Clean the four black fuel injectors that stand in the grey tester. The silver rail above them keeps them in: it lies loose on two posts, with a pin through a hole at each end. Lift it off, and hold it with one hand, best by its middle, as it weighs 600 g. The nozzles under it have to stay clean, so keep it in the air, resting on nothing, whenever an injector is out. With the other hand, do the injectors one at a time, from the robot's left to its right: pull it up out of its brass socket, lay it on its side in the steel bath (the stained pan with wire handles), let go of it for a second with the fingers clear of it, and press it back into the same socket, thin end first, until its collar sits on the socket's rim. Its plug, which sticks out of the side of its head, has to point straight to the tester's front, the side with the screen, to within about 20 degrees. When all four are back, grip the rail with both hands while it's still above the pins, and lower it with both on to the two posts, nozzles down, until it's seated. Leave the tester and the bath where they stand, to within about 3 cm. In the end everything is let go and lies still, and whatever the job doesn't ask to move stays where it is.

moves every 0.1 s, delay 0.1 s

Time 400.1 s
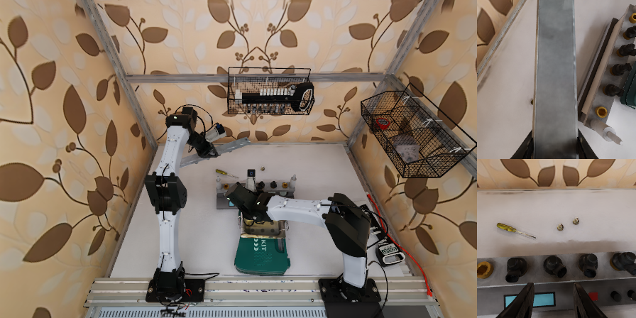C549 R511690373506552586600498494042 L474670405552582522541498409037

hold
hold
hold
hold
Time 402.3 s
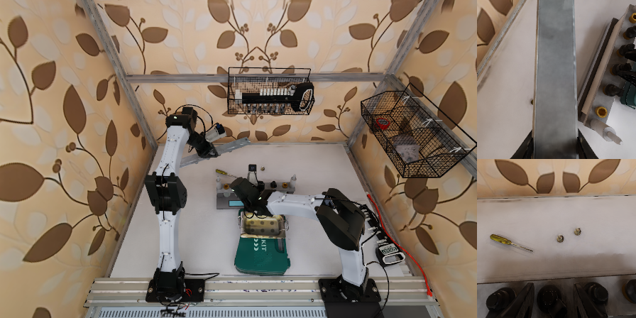C549 R512693384504548587600500495042 L474670405552582522541498409037

R496517500496497498500
R496516500497497498500
R496516500497497498500
R496514500497497499500
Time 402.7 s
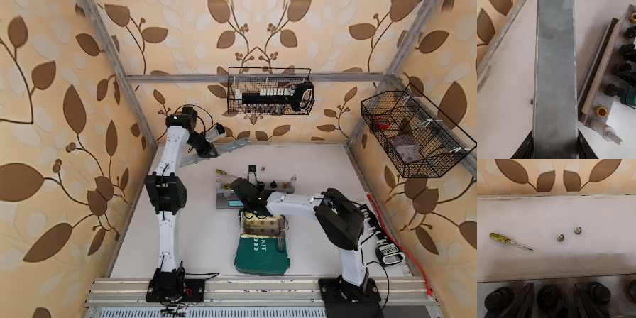C549 R512695384504549587600499496042 L474670405552582522541498409037

R497509500
R499503500
hold
hold
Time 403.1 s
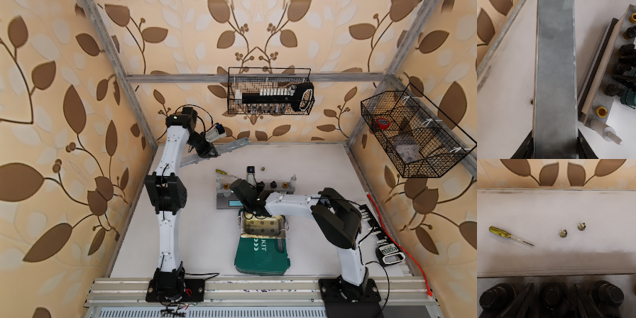C549 R511697384502551586600499498042 L474670405552582522541498409037

hold
R501501499
R502501499
R502501499
hold
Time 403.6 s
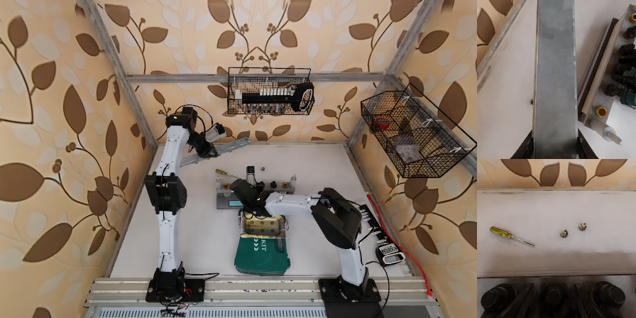C549 R511697384502551586600499498042 L474670405552582522541498409037

hold
hold
hold
R500499500500501500460
R500499500500501500460
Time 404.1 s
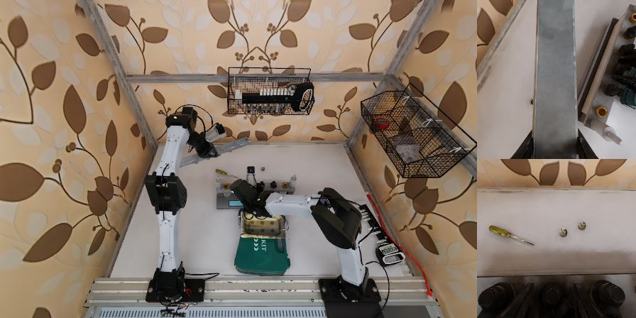C549 R511697384502551586600499498029 L474670405552582522541498409037

R501500500500501499471
R501500500500500499472
R501499500500500499472
R507503496499504498490
R514506493498508496490
R520510490496514494490
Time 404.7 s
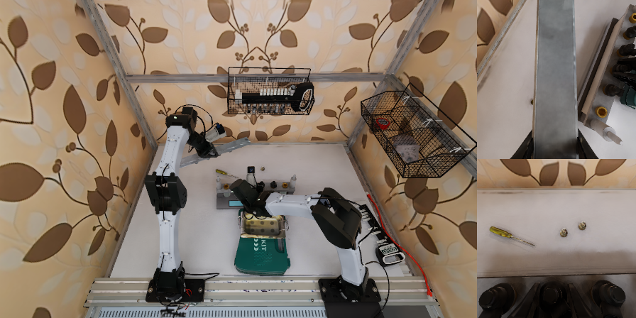C549 R511697384502551586600501497029 L474670405552582522541498409037

R527513488495519492490
R521512489496520491490
R516511490497518490490
R508510493498513491490
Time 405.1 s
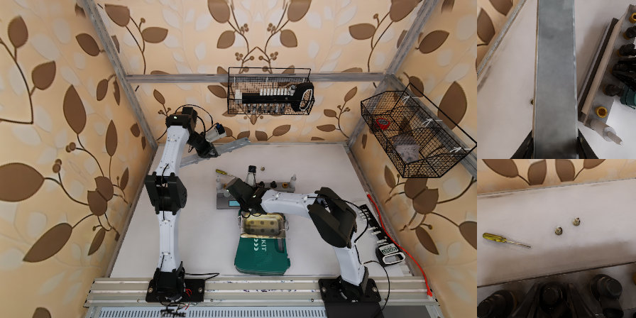C549 R511697384514553584598503482028 L474670405552582522541498409037

R500508497499508493490
R500503498501505495490
R501499499502503497490
R501499499501501497490
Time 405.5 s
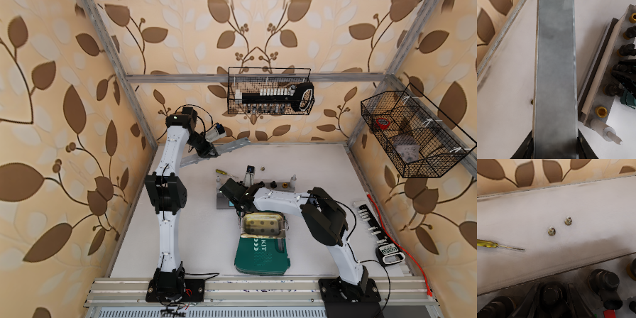C549 R511698384521552583597501475028 L474670405552582522541498409037

R500499499501501497490
R500499499501501497514
R500499499501501497514
R500499499501501497513
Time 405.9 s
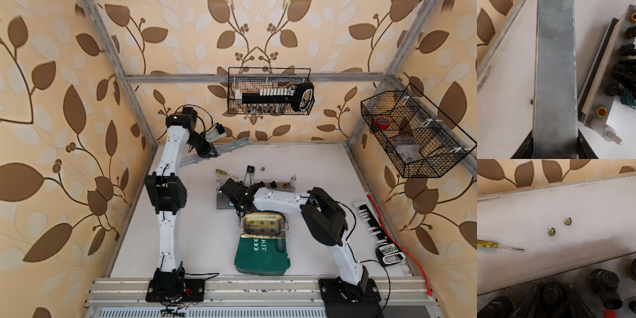C549 R512698384521552583597500475041 L474670405552582522541498409037

hold
R498499499
R498499499
R498497497
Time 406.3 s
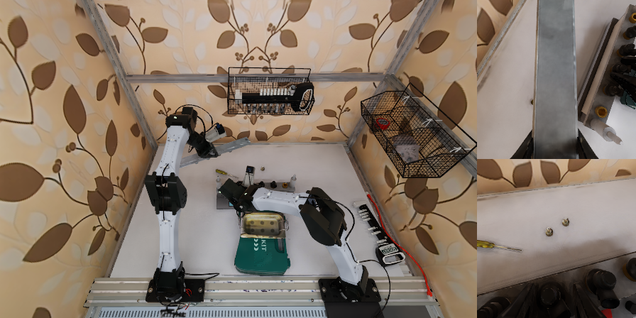C549 R512697383523551583597497475041 L474670405552582522541498409037

R498496495
R496491489
R495486483
R496484480503497502500
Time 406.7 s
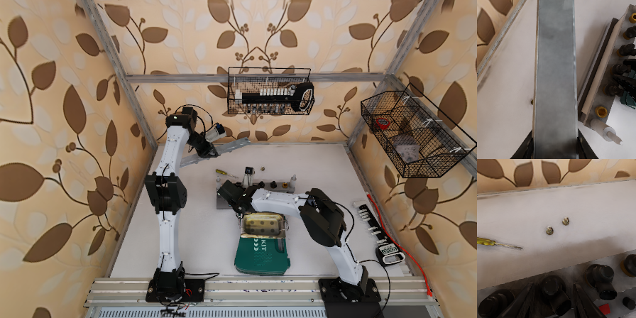C549 R510697381523551583597496475041 L474670405552582522541498409037

R499483481505495502500
R504483486505495503500
R504479492508491504500
R503478495511487505500
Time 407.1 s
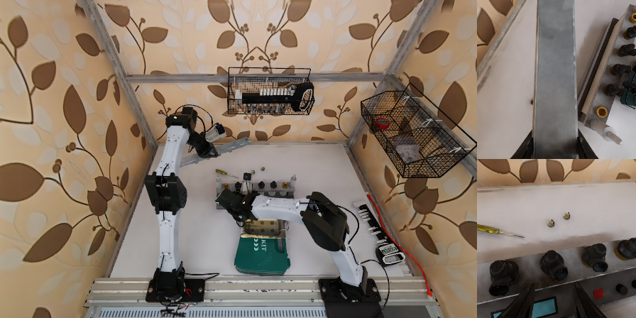C549 R510697375520549585598494481041 L474670405552582522541498409037

R501480496510488504500
R496478499512486505500
R494477500513483506500
R497479499511485506500
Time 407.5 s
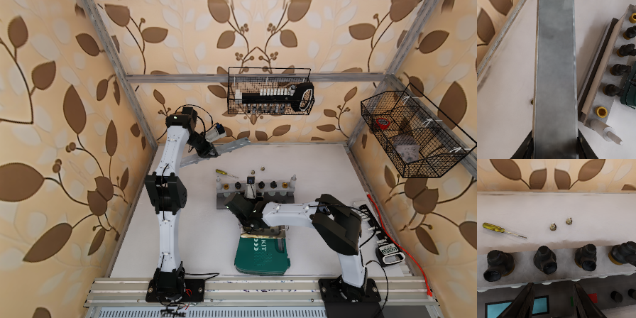C549 R514697373510542590599493492041 L474670405552582522541498409037

R494477501511483507500
R491474503512482509500
R493478502511483508500
R492477503510485508500
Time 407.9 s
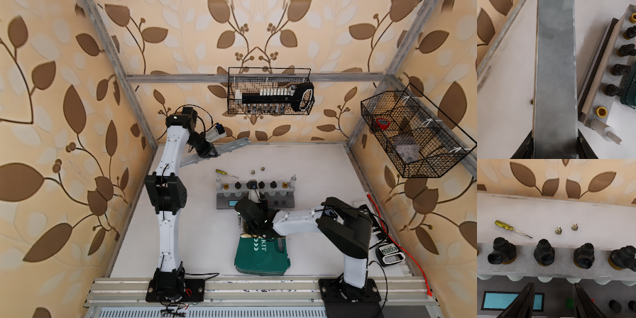C549 R514697371498535593600492506041 L474670405552582522541498409037

R491476505508489508500
R493476504506492508500
R494478502504494507500
R496481501503495507500
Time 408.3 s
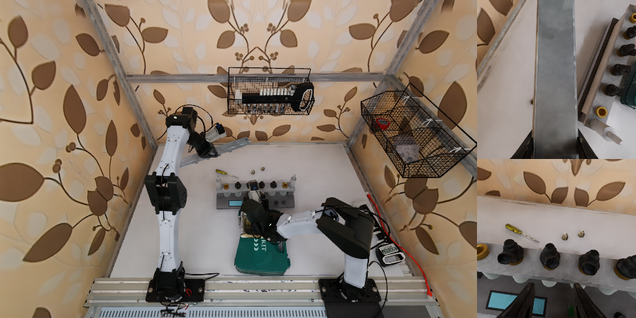C549 R513695372491531595599493511041 L474670405552582522541498409037

R498484501502496506500
R498485501502496506500
R499487501502497505500
R499492500501498503500
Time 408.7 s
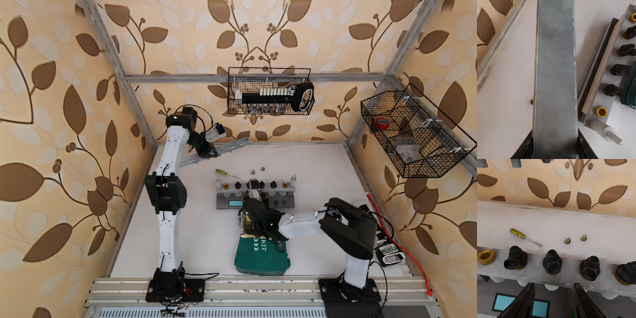C549 R512691372488529595599497514041 L474670405552582522541498409037

hold
R500502499
R500503500
R501502500
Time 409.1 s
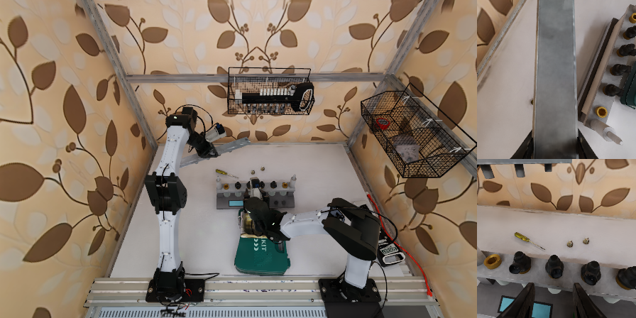C549 R512691372486528595599499515041 L474670405552582522541498409037

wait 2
R502503501500503500495
R504504501500505499495
R505507504499509499500
R505510506499513498500
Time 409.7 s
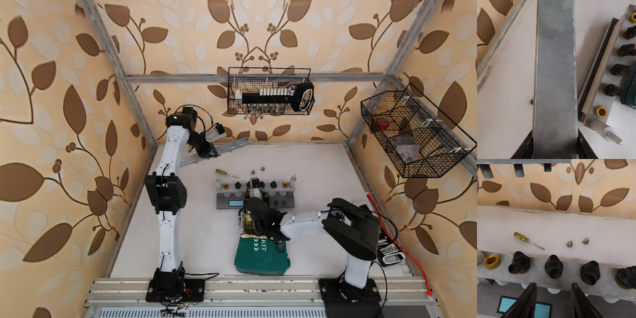C549 R513691372488528595599498513037 L474670405552582522541498409037

R498510513499512499500
R493512517500510500500
R495512513500507499500
R496512513500505500500
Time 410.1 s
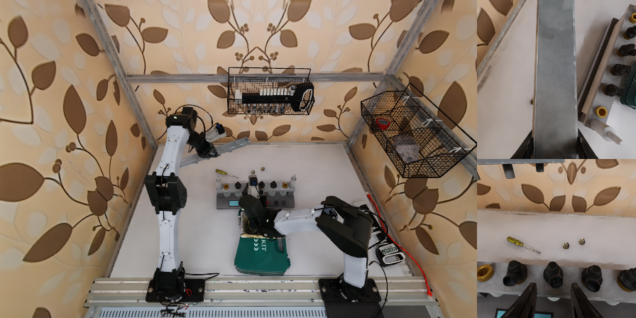C549 R510692376495528596600499506037 L474670405552582522541498409037

R499510514500504500500
R498509516500504500500
R498508512
R497508510
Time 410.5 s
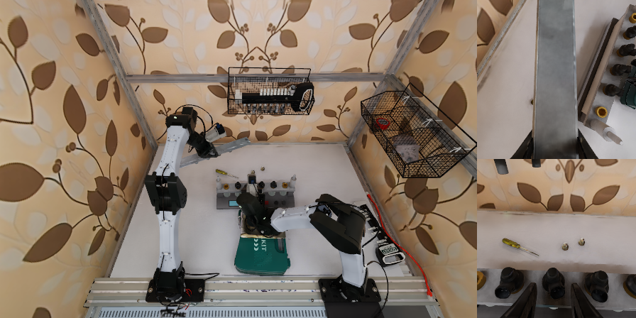C549 R511693379497528596600498503037 L474670405552582522541498409037

R497508509
R498509511
R498509511
R497509510499501500500
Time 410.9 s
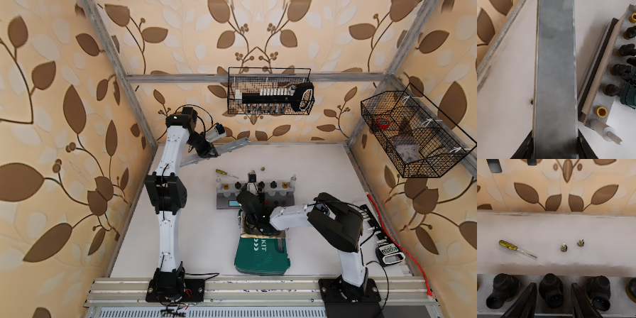C549 R512694381499528596600499502037 L474670405552582522541498409037

R496509508
R495508506
R496509504
R496508504
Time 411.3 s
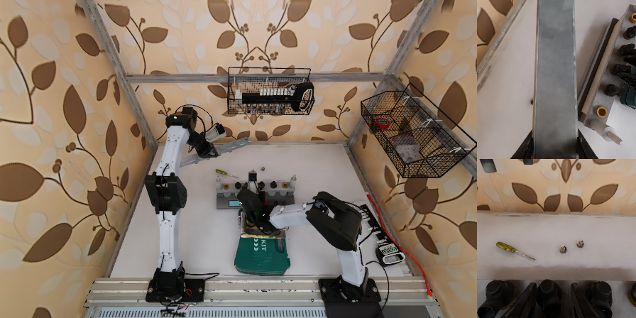C549 R512695382499528596600499501037 L474670405552582522541498409037

R495508503
R496507503
R498504501
hold
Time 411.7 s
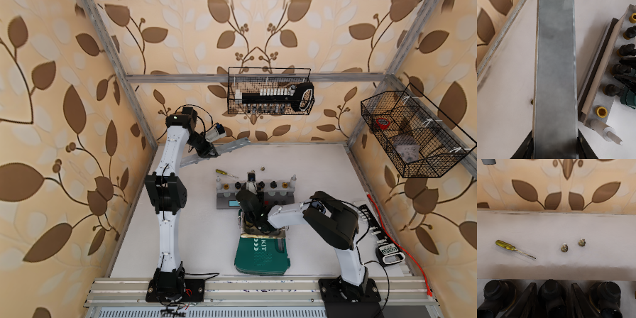C549 R511697383499529596600498501037 L474670405552582522541498409037

hold
hold
R500500500500501500463
R500500500500501500463
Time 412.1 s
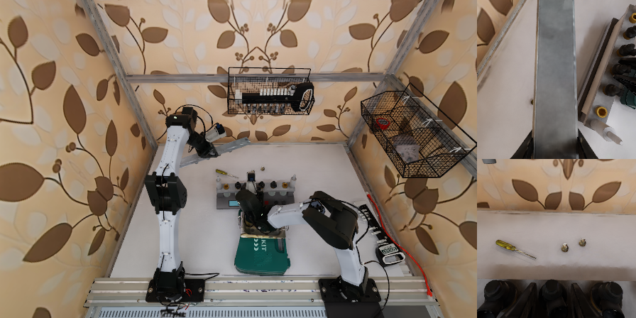C549 R511697383499529596600498502026 L474670405552582522541498409037

R501501500500501499474
R501500500500501500474
R501500500500501500474
R500492501503502502490
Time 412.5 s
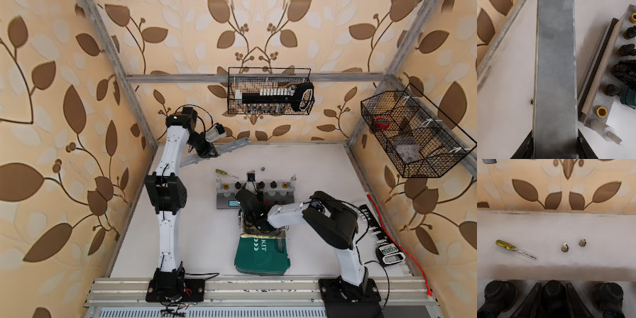C549 R511697383499529596600498501026 L474670405552582522541498409037

R499484503505502505490
R498470505508503509490
R498456507511504513490
R498443507511504513490
R497430507511504513490
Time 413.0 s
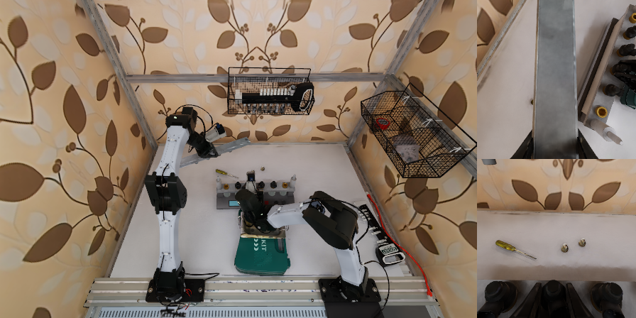C549 R511696383500528596600498500026 L474670405552582522541498409037

R498431505508502509490
R498435504504500506490
R499451502501499503490
R503476498496497496490
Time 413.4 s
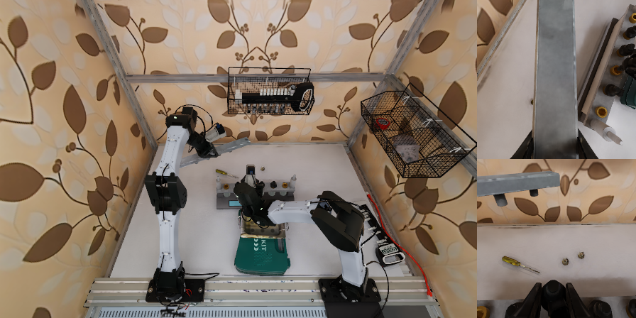C549 R509681385501524597600503498026 L474670405552582522541498409037

R505495496494497494490
R504499496495498495490
R502491497
R501486498
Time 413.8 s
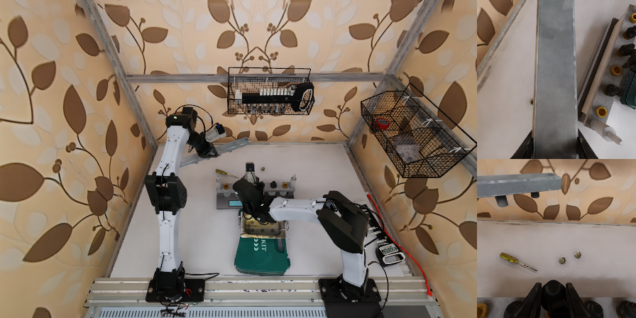C549 R510683384502530595600495499026 L474670405552582522541498409037

R500485499501499503490
R500484499502498504490
R500484499502499504490
R500486500502499504490
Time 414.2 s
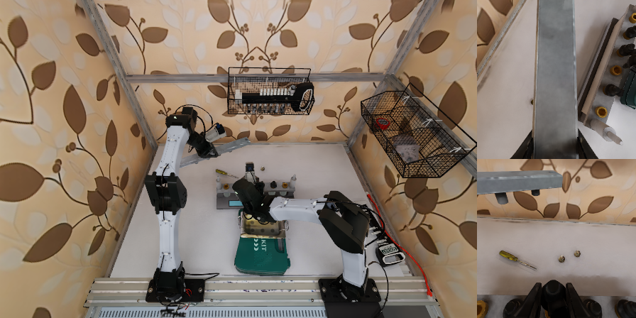C549 R510681384501530595600496500026 L474670405552582522541498409037

R500493500
hold
R500502501
R500502501
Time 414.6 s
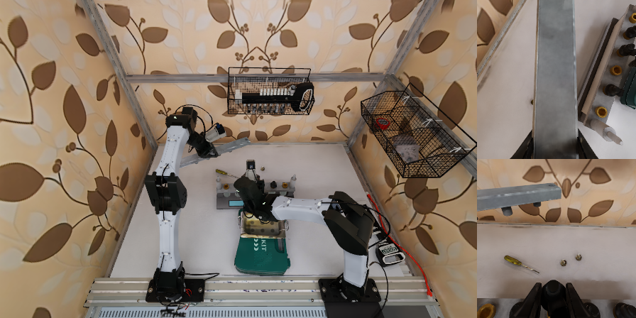C549 R510679384500529596600498501026 L474670405552582522541498409037

R501502500
R500503500
R500503499
R501504499
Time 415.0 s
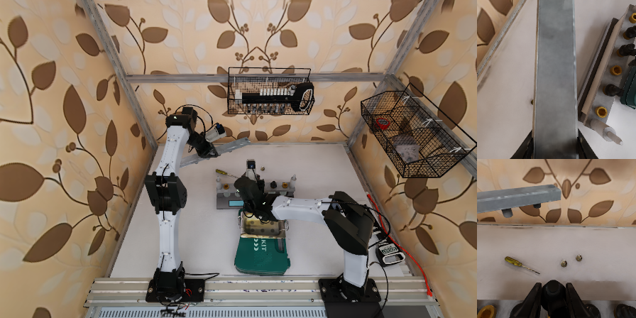C549 R510678384499528596600499501026 L474670405552582522541498409037

R501504499
R501504499
R501504499
R501503499
R500502500
hold
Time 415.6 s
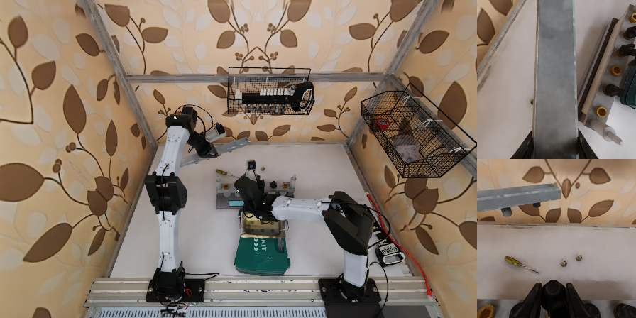C549 R510679384500529596600499501026 L474670405552582522541498409037

hold
R500502496497500499490
R500503493495500499490
R503505485487500500490
R505503480482500501490
R505498474477500502490
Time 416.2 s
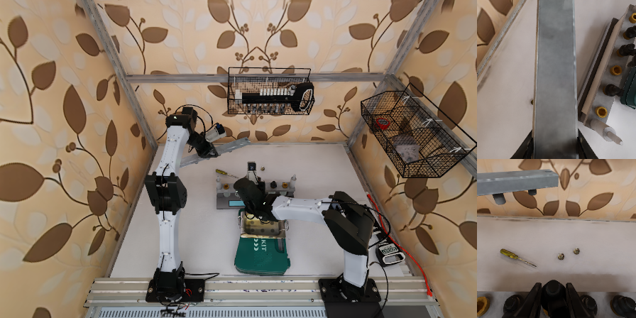C549 R512683382501538592600496500026 L474670405552582522541498409037

R506496470475501503490
R509500467472501502490
R513508464470501500490
R516512463469501499490
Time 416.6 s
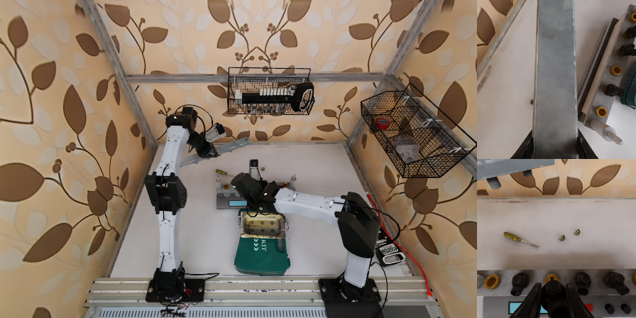C549 R513682375500558581600501500026 L474670405552582522541498409037

R518510463469502499490
R518507463469502499490
R516505462469502499490
R518506463469502499490
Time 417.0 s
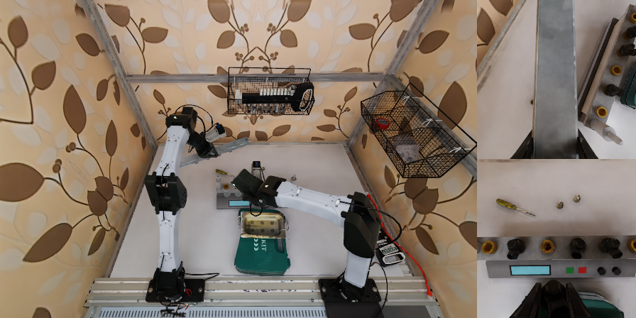C549 R515684366499578562600502499026 L474670405552582522541498409037

R518509462468502498490
R518512461468501497490
R516513460467501497490
R516516459467500497490
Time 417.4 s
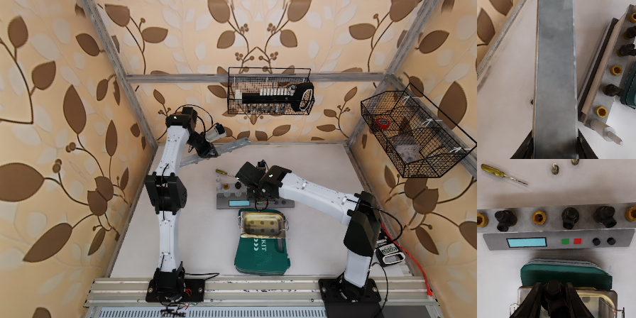C549 R519684358498592539600504497026 L474670405552582522541498409037

R516517459466500496490
R516515459466500496490
R514511459467500497490
R514510460468500497490
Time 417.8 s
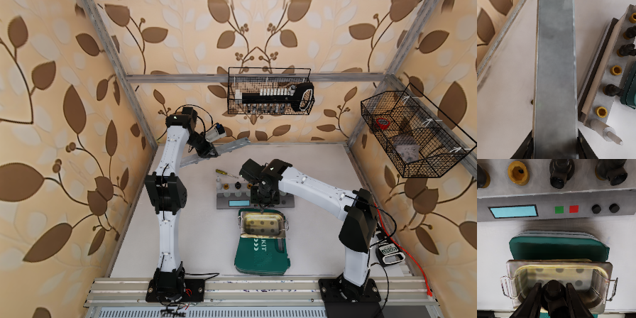C549 R521688349497599513600503495026 L474670405552582522541498409037

R513508462471500497490
R512506467474499497490
R510506472478498497490
R509505476482498497490
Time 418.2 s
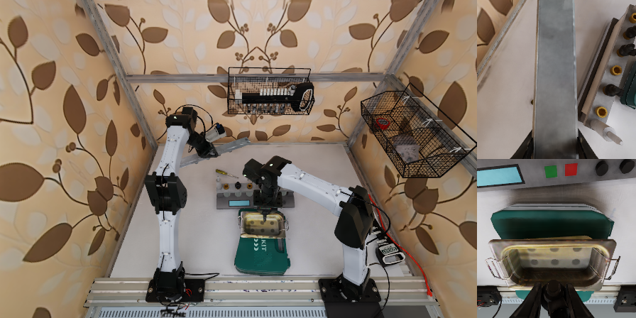C549 R524690342497600491600502493026 L474670405552582522541498409037

R508506479484498497490
R508506481486498497490
R508506484488498497490
R509509485489498496490
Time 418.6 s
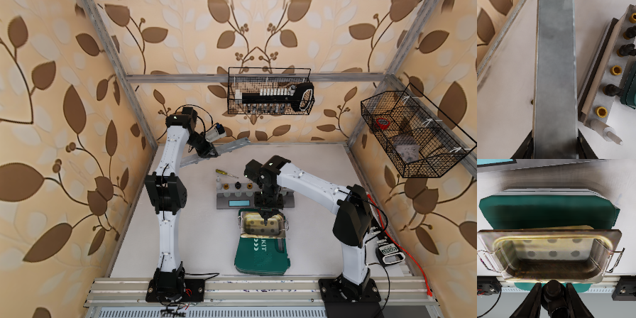C549 R524690340496599484600503493026 L474670405552582522541498409037

R510511486490498495490
R510511487491498495490
R509509488492498495490
R508507490493498496490
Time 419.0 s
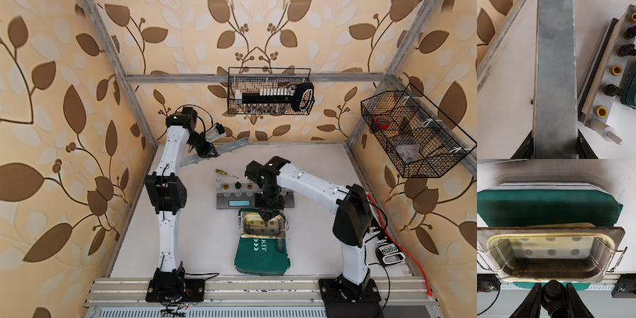C549 R525692338496598481600503493026 L474670405552582522541498409037

R507506491493498496490
R507506491493498496490
R507506491493498496490
R507505491494498496490
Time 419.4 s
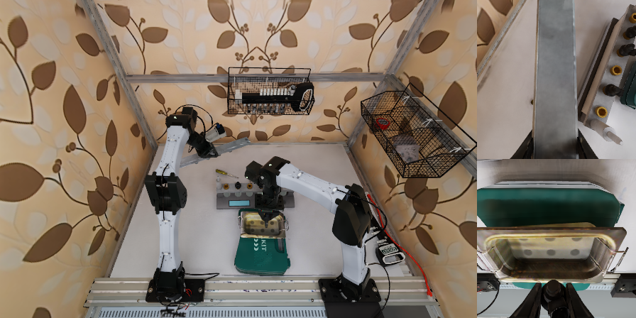C549 R525693338497598479600502494026 L474670405552582522541498409037

R506502492495499497490
R504499495497499498490
R503499497
hold
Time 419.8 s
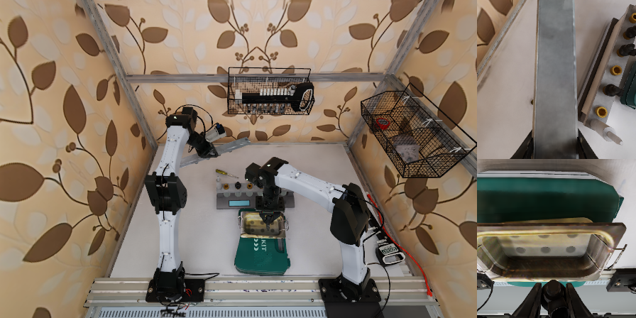C549 R526693336500597475600499495026 L474670405552582522541498409037

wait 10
R499503502
R499507504
R499515506
R499523508
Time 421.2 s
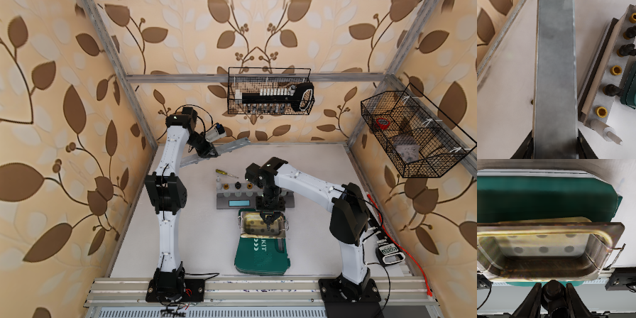C549 R526694337500597475600499495026 L474670405552582522541498409037

R499527505
R500528503
R499523501
R499519500
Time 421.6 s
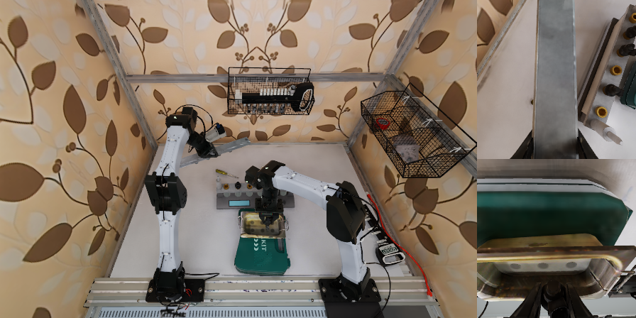C549 R526701338500597474600498494026 L474670405552582522541498409037

R499516499
R499515497
R499514497
R500512497
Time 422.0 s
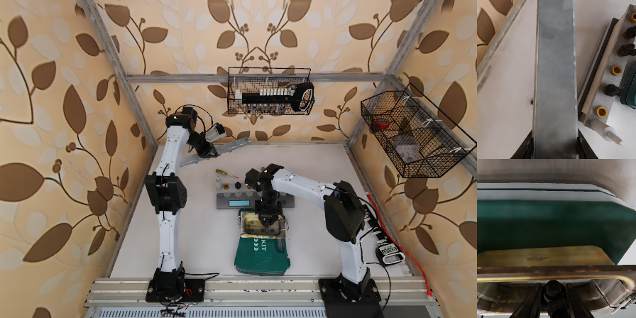C549 R526705338499597475600499494026 L474670405552582522541498409037

R500512495500499499490
R500512494
R500510494
R500508494
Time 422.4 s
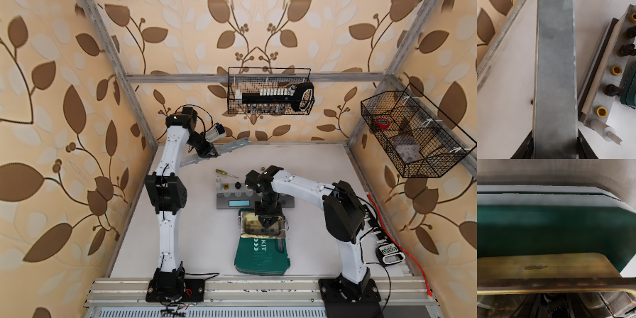C549 R526706338499597475600499494026 L474670405552582522541498409037

R500506495
R501506494
R501504495
R501504496
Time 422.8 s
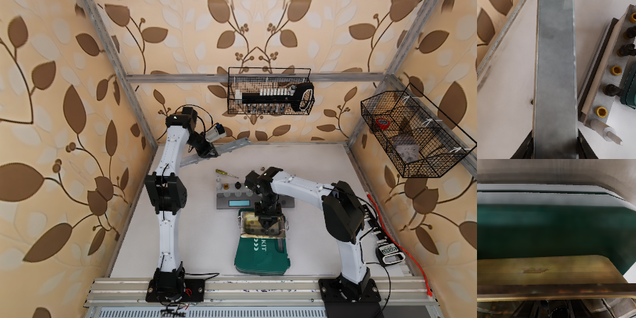C549 R526707338499597475600499495026 L474670405552582522541498409037

R501504496
R501504496
R501503496500499500515
R501502496500499500515
R501501496500499500514
R499497499
R500489501
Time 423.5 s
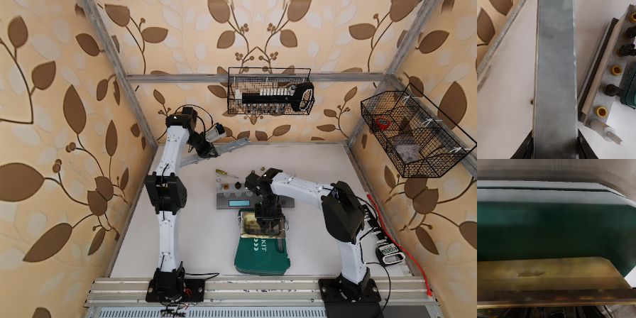C549 R526708337500597475600499495040 L474670405552582522541498409037

R501481502
R501468501
R500456499
R501456496
R503460492
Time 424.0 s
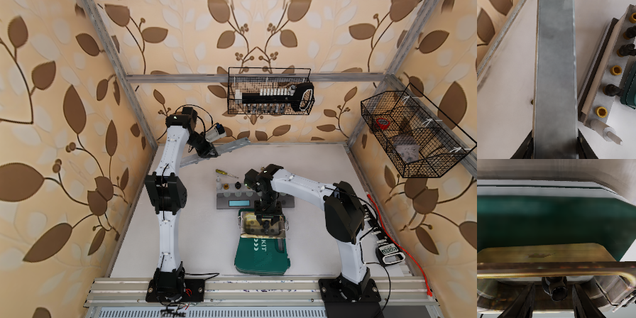C549 R525701338500597475600499495040 L474670405552582522541498409037

R504470492
R504476495
R503481498
R502482499
